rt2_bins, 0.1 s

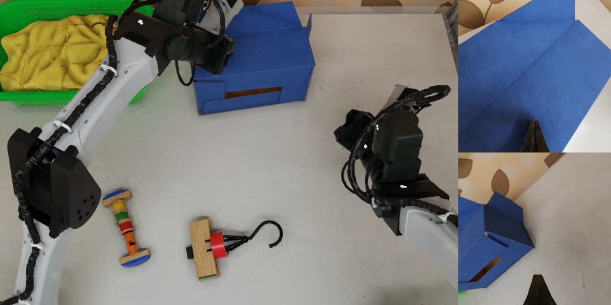R 394 -258 128, 86 9 -50, -27 -76 -59, 0. L 516 -21 159, 40 -53 -75, -62 -76 20, 0. Camera 14 -27 834, 40 1 -92, 0 -100 -1

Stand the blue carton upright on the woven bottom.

0 125 126 129 124 130 124 255 128 127 130 127 128 129 255
